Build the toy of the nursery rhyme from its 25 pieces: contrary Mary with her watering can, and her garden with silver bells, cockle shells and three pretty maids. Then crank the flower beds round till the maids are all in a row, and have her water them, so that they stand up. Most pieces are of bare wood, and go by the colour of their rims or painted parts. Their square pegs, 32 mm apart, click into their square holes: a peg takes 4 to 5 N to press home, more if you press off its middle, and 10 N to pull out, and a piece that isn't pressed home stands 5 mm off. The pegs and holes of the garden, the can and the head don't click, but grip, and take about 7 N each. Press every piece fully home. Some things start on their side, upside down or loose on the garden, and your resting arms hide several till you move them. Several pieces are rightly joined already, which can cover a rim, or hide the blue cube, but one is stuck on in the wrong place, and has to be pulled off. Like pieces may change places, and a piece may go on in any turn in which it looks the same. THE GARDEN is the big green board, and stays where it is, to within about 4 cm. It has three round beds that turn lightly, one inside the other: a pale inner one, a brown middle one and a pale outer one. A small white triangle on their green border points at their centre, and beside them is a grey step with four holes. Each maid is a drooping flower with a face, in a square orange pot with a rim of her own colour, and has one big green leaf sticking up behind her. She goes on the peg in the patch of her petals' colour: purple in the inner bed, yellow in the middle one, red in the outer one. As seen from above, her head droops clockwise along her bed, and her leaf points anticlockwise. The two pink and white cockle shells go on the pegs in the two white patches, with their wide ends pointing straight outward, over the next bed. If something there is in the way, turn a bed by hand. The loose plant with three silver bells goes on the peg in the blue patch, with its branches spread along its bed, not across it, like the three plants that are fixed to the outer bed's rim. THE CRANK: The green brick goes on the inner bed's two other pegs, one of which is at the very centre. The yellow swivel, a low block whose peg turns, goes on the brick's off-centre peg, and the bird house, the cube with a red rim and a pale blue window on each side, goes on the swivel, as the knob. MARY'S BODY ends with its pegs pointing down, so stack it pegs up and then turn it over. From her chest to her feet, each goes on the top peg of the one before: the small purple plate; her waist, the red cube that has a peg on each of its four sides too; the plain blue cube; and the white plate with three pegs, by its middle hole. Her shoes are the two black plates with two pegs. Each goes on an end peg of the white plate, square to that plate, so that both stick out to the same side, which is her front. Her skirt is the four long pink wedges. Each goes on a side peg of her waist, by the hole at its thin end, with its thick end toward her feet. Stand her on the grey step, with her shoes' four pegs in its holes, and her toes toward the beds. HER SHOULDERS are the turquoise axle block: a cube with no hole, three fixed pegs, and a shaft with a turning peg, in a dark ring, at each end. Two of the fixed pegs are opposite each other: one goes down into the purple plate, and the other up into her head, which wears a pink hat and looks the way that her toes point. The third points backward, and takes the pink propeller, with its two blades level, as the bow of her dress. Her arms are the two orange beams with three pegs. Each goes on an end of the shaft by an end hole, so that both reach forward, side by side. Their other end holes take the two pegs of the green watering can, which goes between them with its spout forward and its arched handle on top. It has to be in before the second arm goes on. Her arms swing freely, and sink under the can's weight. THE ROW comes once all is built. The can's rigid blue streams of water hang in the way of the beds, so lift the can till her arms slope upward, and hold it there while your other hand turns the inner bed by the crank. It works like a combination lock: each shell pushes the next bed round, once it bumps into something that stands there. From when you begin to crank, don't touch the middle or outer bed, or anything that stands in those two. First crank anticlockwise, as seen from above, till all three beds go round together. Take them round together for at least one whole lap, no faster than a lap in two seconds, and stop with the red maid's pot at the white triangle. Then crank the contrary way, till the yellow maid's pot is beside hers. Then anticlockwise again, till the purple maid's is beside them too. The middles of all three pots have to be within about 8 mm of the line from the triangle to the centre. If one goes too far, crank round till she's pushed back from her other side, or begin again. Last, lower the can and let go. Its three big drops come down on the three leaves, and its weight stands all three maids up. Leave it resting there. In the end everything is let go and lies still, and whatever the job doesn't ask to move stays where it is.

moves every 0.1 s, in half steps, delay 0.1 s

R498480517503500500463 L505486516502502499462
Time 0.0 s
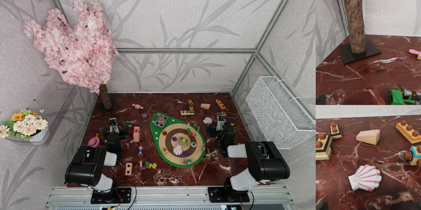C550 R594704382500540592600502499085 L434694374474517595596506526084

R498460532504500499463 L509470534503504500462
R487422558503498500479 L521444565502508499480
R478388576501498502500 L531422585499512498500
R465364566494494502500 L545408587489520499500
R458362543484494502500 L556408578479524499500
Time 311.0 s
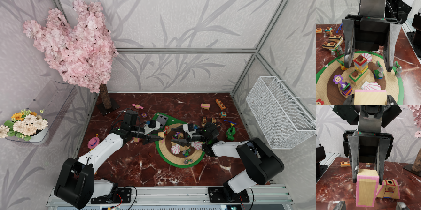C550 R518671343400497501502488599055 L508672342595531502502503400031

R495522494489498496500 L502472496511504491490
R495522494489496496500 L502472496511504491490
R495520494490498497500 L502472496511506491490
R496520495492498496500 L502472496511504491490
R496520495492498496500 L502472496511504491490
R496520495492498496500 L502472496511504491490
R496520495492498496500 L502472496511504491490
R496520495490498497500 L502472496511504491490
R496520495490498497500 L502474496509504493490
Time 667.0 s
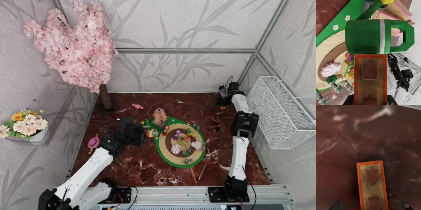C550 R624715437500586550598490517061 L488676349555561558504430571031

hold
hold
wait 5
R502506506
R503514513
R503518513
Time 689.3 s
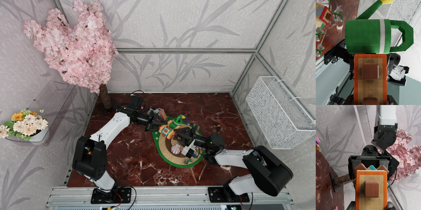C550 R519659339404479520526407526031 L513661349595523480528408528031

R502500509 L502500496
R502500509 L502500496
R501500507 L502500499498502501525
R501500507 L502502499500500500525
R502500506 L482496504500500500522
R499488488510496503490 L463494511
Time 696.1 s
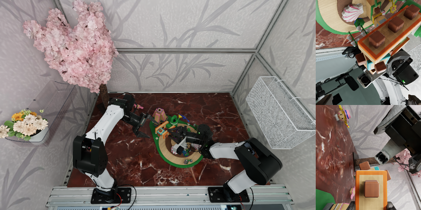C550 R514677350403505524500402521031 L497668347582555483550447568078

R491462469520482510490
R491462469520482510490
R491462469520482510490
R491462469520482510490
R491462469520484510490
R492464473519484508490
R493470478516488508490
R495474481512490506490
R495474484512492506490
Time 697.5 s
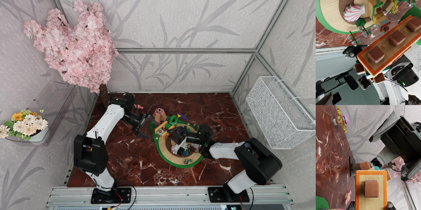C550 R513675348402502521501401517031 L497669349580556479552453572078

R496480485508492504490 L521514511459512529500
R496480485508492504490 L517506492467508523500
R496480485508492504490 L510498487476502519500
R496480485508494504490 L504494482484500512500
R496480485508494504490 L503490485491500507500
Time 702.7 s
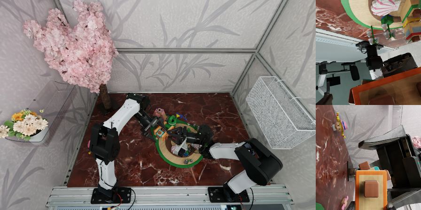C550 R513674346401500516502401515030 L506674343566562459562485577079

R500492500 L506504521519500495500
R500492500 L506504521519500495500
R500492500 L506504521516500495500
R500492500 L506504521516500495500
R500492500 L506504521516500495500
R500492500 L506504521518500496500
R500492500 L506504521516500495500
R500492500 L507506525516500495500
R500492500 L506508531516500495500
R500494500 L507512535516500495500
R500494500 L507512535516500495460
R500494500 L508512532516500495460
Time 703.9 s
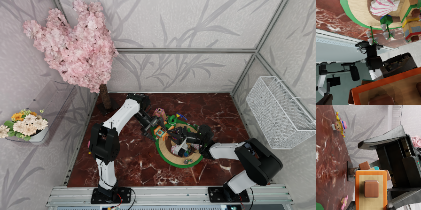C550 R513673345401500516502401514030 L506673343567562460562483577057

R502496503 L505516529513500497460
R502496503 L504516528513498497460
R502496503 L504516528513498497460
R502496503 L504516528513498497460
R504496505 L504516528513500497490
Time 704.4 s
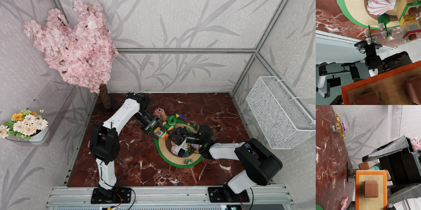C550 R513673345401500516502401514030 L506673343567562460562482577053

R504496505 L504516528513500497490
R502496503 L505516526513500497490
R501496502 L505516526513500497490
R501496502 L505516526512500499490
R501496502 L505516526513500497490
R501496502 L505516526513500497490
R501496502 L505516526513500497490
R501496502 L505516526513500497490
R501496502 L505516526512500499490
R500496500 L505516526512500499490
R500496500 L506516523512500499490
R500496500 L504516522510500500490
R500496500 L504514522510500500490
R499496498 L503514520510500500490
R500496500 L504514522510498500490
R500496500 L504514522510500500490
R500496500 L503514520509500498490
R500496500 L503514520507500499490
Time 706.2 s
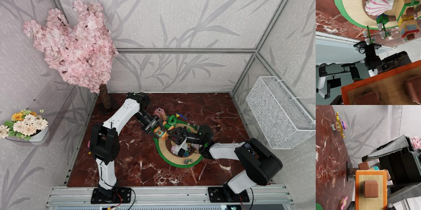C550 R513673346401500517502401514031 L507673344568562461562481576053

R500496500 L503514520507500499490
R500496500 L503514520510500500490
R499496498 L504514522510500500490
R499496498 L504514522510498500490
R498488491505496503490 L503506510509498495490
R498482484509492505490 L502498499509498493490
R498480484509492505490 L502498499516498488490
R497476490509494505490 L501494504525498483490
R497476492509496505490 L501496507531498481490
R498478494509496505490 L500496510531498478490
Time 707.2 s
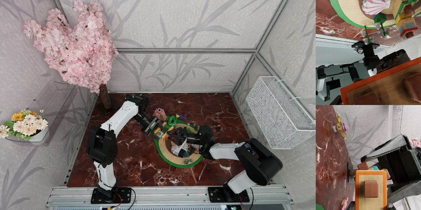C550 R513674345401500515502401514031 L507674343573560466559471575053

R498478494509498505490 L500498510534498476490
R499478496509498505490 L501498512536498474490
R498478497509498505490 L501496512539496475490
R498478497509498505490 L501496512540496474490
R498478497509498505490 L501496512540496474490
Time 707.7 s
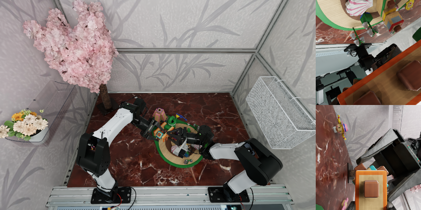C550 R513674344401500514502401514031 L507674342582553479551449569053

R498478497509498505490 L500496513540496474490
R499478498509498505490 L501496514539496472490
R499478498507498505490 L501496514539496472490
R499478498507498505490 L501496514539496472490
R499478498507498505490 L501496514537496473490
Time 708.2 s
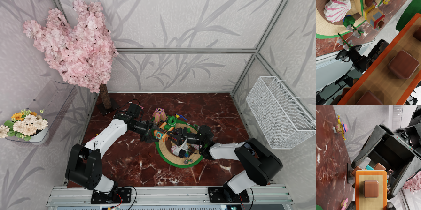C550 R513674344401500514502401513031 L507674342590541490539428557053

R499478498507498505490 L501496514536496474490
R499478498507498505490 L500498513536494474490
R499478498507498505490 L500498510534494476490
R498480497507498505490 L500496510533494477490
R498480497507498505490 L500496510530496479490
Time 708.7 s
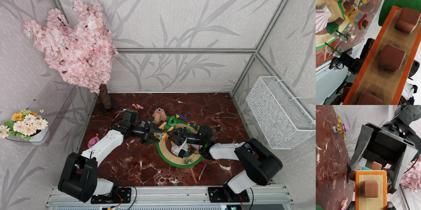C550 R513674345401500515502401513031 L506674342596529498527414544053

R498480497507498505490 L500496510528496481490
R498480497507498505490 L500496510525496483490
R498480494507498505490 L499496508523496484490
R498480494507496505490 L499496506517496489490
R497482492507496505490 L499498506511496494490
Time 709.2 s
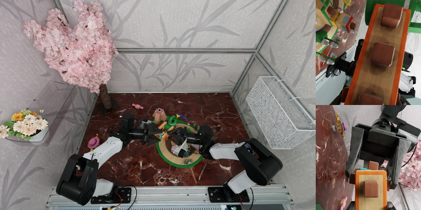C550 R513673345401499516503401512031 L507674343598518502516406531053

R497482492505496503490 L499498506506496498490
R497486492505496503490 L498502504
R495488491504496502490 L498504504
R495490491504494502490 L497506502
R495490491504494502490 L497506502
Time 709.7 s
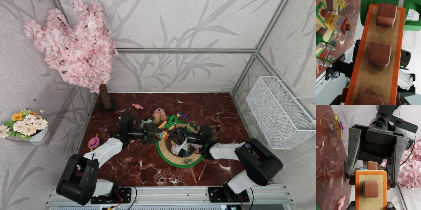C550 R513673345401498516503401512031 L507673343599517503515405528053

R495490491504494502490 L497506502
R499512498496500495490 L499494498503500498490
R503534508487504490490 L499480493508504494490
R503534508487504490490 L499480493508504494537
R502534506487504490490 L499482496506502495537
R502536506487504490490 L499482496506502495531
R502556509480504485490 L500478497511502494500
R501564512476506483490 L500478497511502494500
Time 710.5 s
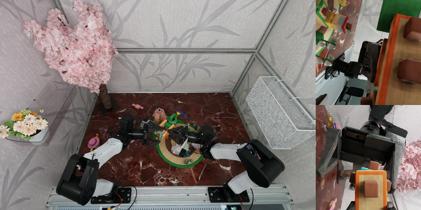C550 R513668344401494515507400506031 L507673343599517502515406531089

R501564512476506483490 L500478497512502496500
R501564512476506483490 L500478497513504495500
R501564512476506483490 L500478497513504495500
R501564512475506484490 L500478497513504495500
R501564512475506484490 L490478497513502495500
R501564512475506484490 L480476498513504495500
R501564512475506484490 L462474497513504495500
R503566513475506484490 L445472495512504496500
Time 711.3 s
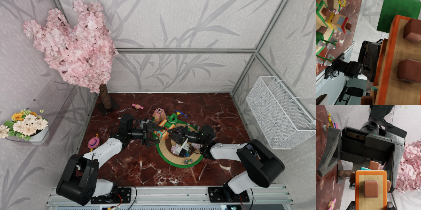C550 R513668344401494514507400506031 L505673343599516503515406530089

R503564513475506484490 L433470492509504495500
R501564512475506484490 L430466489512506496500
R500566510475504484490 L440460481515510493500
R500566510475504484490 L449460477514512492500
R501566512475504484490 L472468474511514491500
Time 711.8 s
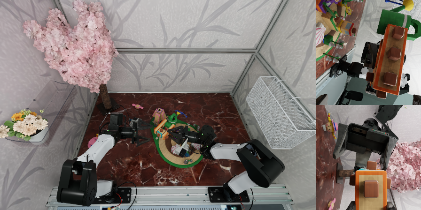C550 R513668344401494515507400505031 L491671345598519507516406529089

R500566510474504483490 L487478477508512491500
R500566510474504483490 L498480478508510491500
R500566510474504483490 L500474487510508490500
R500566510474504483490 L501470494511506489500
R500566510474504483490 L502468499513506487500
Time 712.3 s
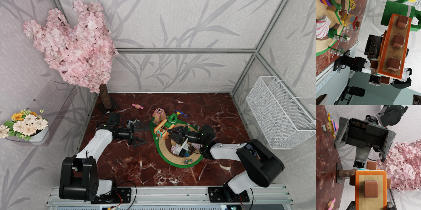C550 R513668345401494515507400505031 L489672342598520503518407531089

R500566510474504483490 L501468502514504489500
R501562507475504484490 L501468502514504489500
R501554504479504486490 L501470502513504490500
R501542502483502488490 L500470503513504490500
R503536500485502491490 L501470502513504490500
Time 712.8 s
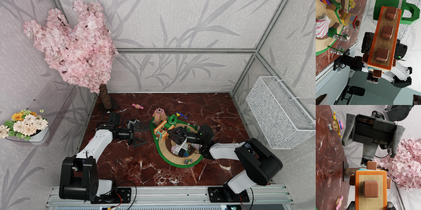C550 R513672346401498517504401510031 L489672342598519503518406531089

R502534499487500490490 L501468502513504490500
R502532499488500491490 L500468503513504490500
R502532499488500491490 L500468503513504490500
R500530497488500491490 L501468504513504490500
R502530496488500491490 L501470504511504489500
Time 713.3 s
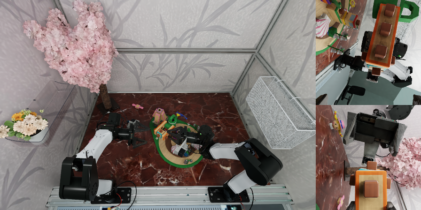C550 R513673346401499517503401511031 L489672341598519502518406531089

R502530496488500491490 L501470504511504489500
R503530498488500491490 L501470504511504489500
R503530498488500491490 L501468504513504490500
R503528498488500491490 L501468504513504490500
R502528496488500491490 L501468504513504490500
R502528496488498491490 L501470504511502489500
R502528496489500493490 L501470504511502489500
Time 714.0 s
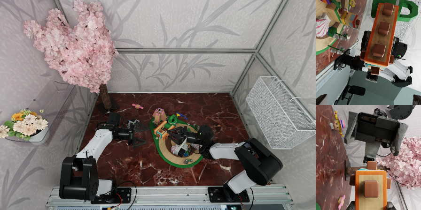C550 R513673346401499517503401512031 L489672342598519502518406531089

R502526496489500493490 L501470504511504489500
R502526496489498493490 L500472500513504490500
R502526496489500493490 L500472500511504489500
R502526496489498493490 L501472502511504489500
R502526496489498493490 L501472502511504489500
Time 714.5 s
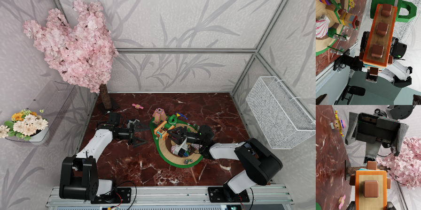C550 R513673346402499517503401512031 L489672342598519502518406530089

R495522514489508493490 L496472524518500491500
R488520530491514492490 L490472549523496494500
R479512557494528492490 L479472587533490497484
R471506579495540491490 L471470619542484502484
R471504589497548490490 L461472638551480506487
R474506597499552488490 L454474645553478509500
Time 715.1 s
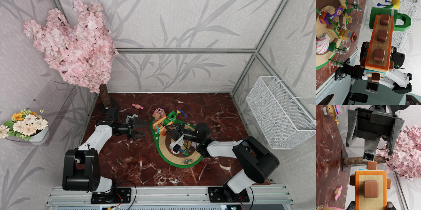C550 R509671356405499532504400509031 L486672356597520512517404522072

R481510596497556487490 L447476646554476511500
R486512595497558487490 L446476644554476514500
R491512586496558485490 L449474626551480513500
R494510583496558485490 L452472614548482513500
R501510578498558484490 L463470585541486511500
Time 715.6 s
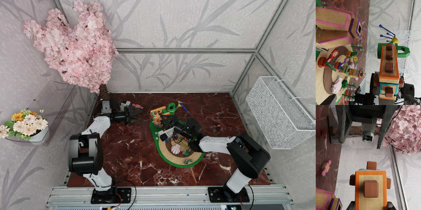C550 R504667372421500561503400504031 L476674380592524530523403505070

R504512573498560484490 L469470565535490508500
R508516565496560482490 L484468538527496505500
R510516558496558482490 L493468521521500501500
R514516550496558482490 L497470512518502501500
R517518545496558482490 L499470511517502499500
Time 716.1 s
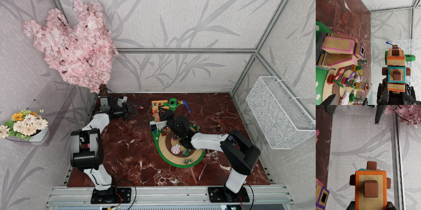C550 R503665384448501586499400501031 L473674386590524535526403500070

R520524535495558481490 L499472511517502499500
R522528528494558479490 L499472511517502499500
R522538518494558479490 L497472510517502499500
R520546512494556479490 L497472510517502499500
R519566505492548481490 L497472510517502499500
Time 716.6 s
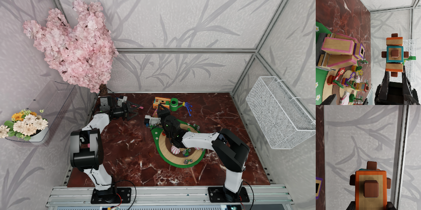C550 R504668389479503598493400502031 L473673386590524536526403499070

R518580501491542482490 L497474510517502499500
R519574498492530486490 L497474510516502500500
R514558499495518491490 L499474508516502500500
R512526499498510497490 L499474508514502499500
R509510498 L499474508514502499500
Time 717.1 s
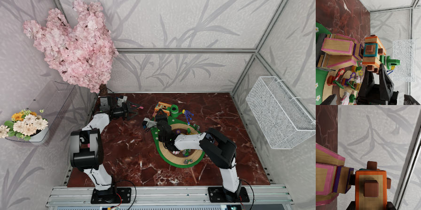C550 R506678389494507600488401506031 L473673386590524536526403499070

R505512496 L499474508516502500500
R503514498 L499474508516502500500
R502514496496500495490 L499474508516502500500
R502516496496500495490 L499474508516502500500
R502516496496500495490 L499474508516502500500
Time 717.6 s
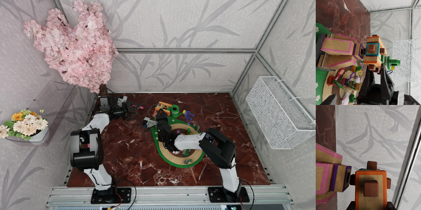C550 R507678389494506600489401505031 L473673386590524536526403499070

R502516496495500494490 L499474508516502500500
R502518496495500494490 L498474507516502500500
R502518496495500494490 L498476507514502499500
R502518496495500494490 L498480504512502499500
R502518496495500494490 L498484501509502498500
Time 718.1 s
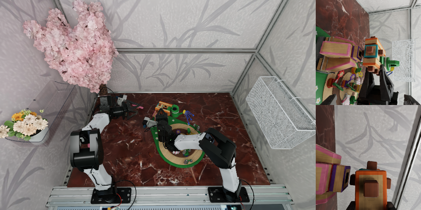C550 R507677389494506600489401505031 L473672387590523537526404495070

R502518496495500494490 L500486500506502498500
R502518496495500494490 L499488498
R500518497495500494490 L499488498
R500516497495500494490 L499488498
R500514497496500495490 L499488498
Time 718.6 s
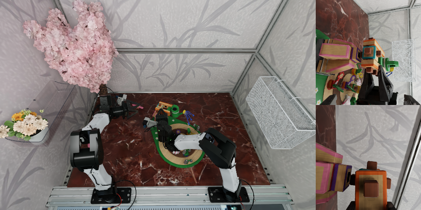C550 R507678389495507600487401506031 L473671387590522537526404494070

R500512497 L499488498
R500510497 L499488498
R500510497 L499488498
R500510497 L500490497
R499508498 L500490497
R499508498 L500492497
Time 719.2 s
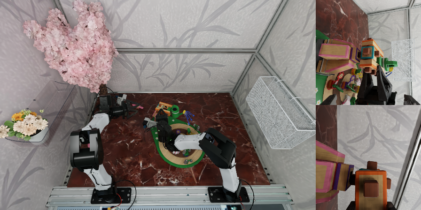C550 R507679389495507600487401506031 L473671387590522537526404493070

R499508498 L500492497
R499508498 L500494497
R500508500 L502494499
R500508500 L502494499
R499508498 L502494499
R499508498 L500494497
R500508500 L500494497
R500508500 L500494497
R500508500 L500494497
R500508500 L500494497
R500508500 L502494499
R500508500 L500496500
R500498500 L500496500
R500488500 L500496500
R498478501 L500496500
R496470501 L500496500
R494470502
R495472504
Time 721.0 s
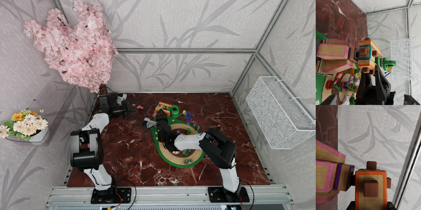C550 R506679389495508600485401507031 L473670387591521536525404492070

R497470502
R498470501
R498470501
R498470501
R498470501
R498470501
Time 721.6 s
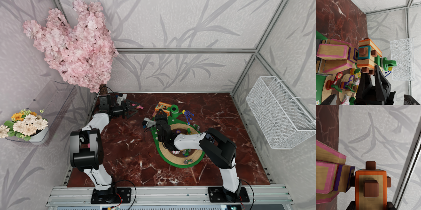C550 R506679389495509599484402508031 L473670387591521536525404493070

R498472501
R500472500502500506490
R498474501503500508490
R498474501505500509490
R498474501506498508490
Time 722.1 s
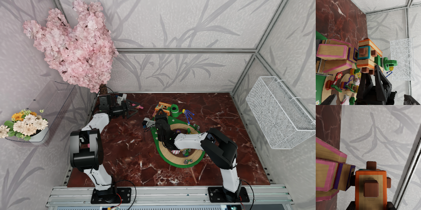C550 R506678389495511599483402510031 L473670387591521536525404492070

R498474501506500508490
R498470501509500511490
R501460502515500516490
R501454502518500519490
R501456502516500518490
R503464500514500514490
R504472502510500510490
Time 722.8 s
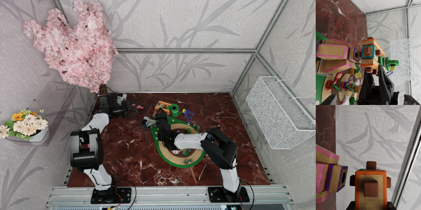C550 R506675389495507600487401506031 L473670387591521536525404492070

R504476499509500508490
R504478499509500508490
R504478499509500508490
R504478499509500508490
R504480499508500507490
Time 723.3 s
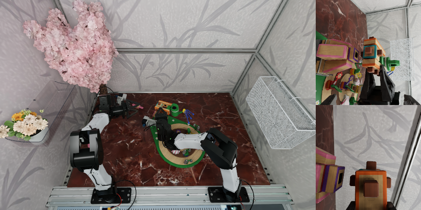C550 R506675389495506600488401506031 L473670387591521536525404492070

R504480499508500507490
R504482499508500507490
R503482500507500505490
R503484500505500506490
R503484500505500506490
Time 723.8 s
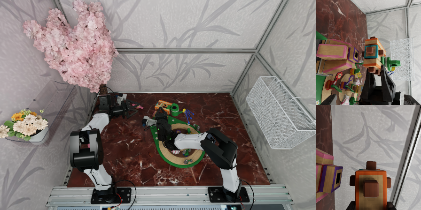C550 R506674389495505600488401505031 L473670387591521536525404492070

R503484500505500506490
R504494499506500508490
R506502498509500511490
R506508498510500513490
R507514499510500513490
R503512500509500508490
R501516502507500505490
